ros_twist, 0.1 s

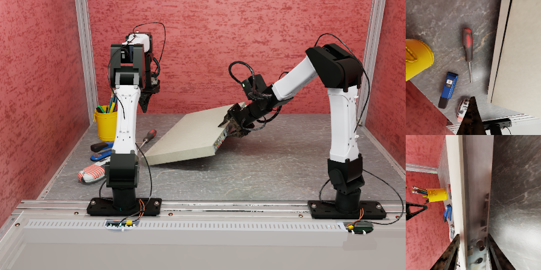R 342 20 98, 41 66 -63, -19 -61 -77, 41. L 418 305 144, -1 0 -100, -29 -96 0, 0. Camera -963 66 651, 92 2 -40, 2 -100 0

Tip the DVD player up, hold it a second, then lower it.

right_twist: {linear: {x: 0.014, y: 0.064, z: 0.153}, angular: {x: -0.48, y: 0.14, z: 0.00}}
right_gripper: {position: 0.024}
left_twist: {linear: {x: 0.000, y: 0.000, z: 0.000}, angular: {x: 0.00, y: 0.00, z: 0.00}}
left_gripper: {position: 0.000}
